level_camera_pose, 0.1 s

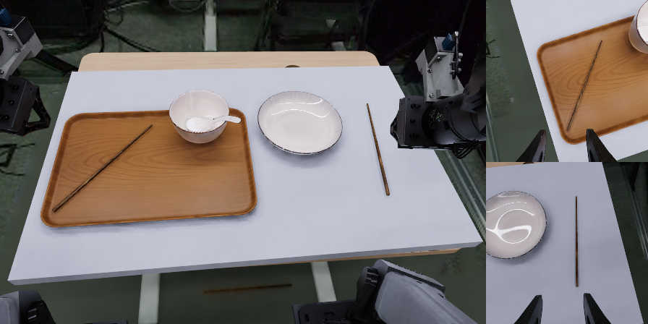R 277 382 354, 2 81 59, 100 -1 -3, 41. L -289 378 345, 11 89 45, 98 -1 -21, 41. Camera 550, 4 80 59, 100 -5 0
R569595339502581559600499497041 L428594336511589545598499479041

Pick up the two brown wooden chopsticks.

R571603337501577564600500498040 L432602338518587546593500464040
